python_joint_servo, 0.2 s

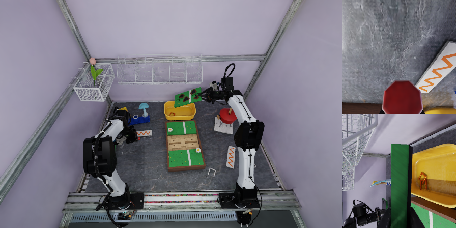R joints 3 133 130 -40 -50 42, 574 -142 230, 44 79 -43, -2 -47 -88, 18. L joints 4 100 70 -52 15 -106, 341 282 67, 14 -25 -96, 94 32 6, 20. Camera -118 54 877, 64 0 -77, -1 -100 -1
right.servo_j([0.057, 2.319, 2.270, -0.701, -0.871, 0.736])
right.gripper.move(0.018)
left.servo_j([0.065, 1.750, 1.223, -0.906, 0.254, -1.843])
left.gripper.move(0.020)

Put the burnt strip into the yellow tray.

right.servo_j([0.056, 2.332, 2.252, -0.700, -0.873, 0.737])
right.gripper.move(0.000)
left.servo_j([0.040, 1.759, 1.204, -0.929, 0.301, -1.881])
left.gripper.move(0.000)
